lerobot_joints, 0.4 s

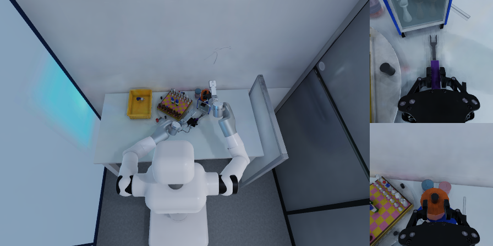R joints 43 29 -29 -90 57 52 -25, 659 -199 232, 85 15 -50, 18 -98 1, 30. L joints -47 10 69 -68 -48 27 5, 555 -125 29, 57 -60 -56, -72 -69 1, 16. Camera -175 -29 1339, 47 -1 -88, 0 -100 1
{"right_j1.pos": 43.5, "right_j2.pos": 28.8, "right_j3.pos": -28.6, "right_j4.pos": -89.9, "right_j5.pos": 57.3, "right_j6.pos": 52.1, "right_j7.pos": -25.3, "right_grip.pos": 43, "left_j1.pos": -47.2, "left_j2.pos": 9.8, "left_j3.pos": 68.5, "left_j4.pos": -68.0, "left_j5.pos": -48.2, "left_j6.pos": 26.8, "left_j7.pos": 5.0, "left_grip.pos": 22}

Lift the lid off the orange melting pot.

{"right_j1.pos": 44.2, "right_j2.pos": 29.9, "right_j3.pos": -30.4, "right_j4.pos": -90.0, "right_j5.pos": 59.7, "right_j6.pos": 51.0, "right_j7.pos": -26.7, "right_grip.pos": 43, "left_j1.pos": -47.7, "left_j2.pos": 10.9, "left_j3.pos": 67.5, "left_j4.pos": -71.4, "left_j5.pos": -48.8, "left_j6.pos": 28.6, "left_j7.pos": 6.3, "left_grip.pos": 0}
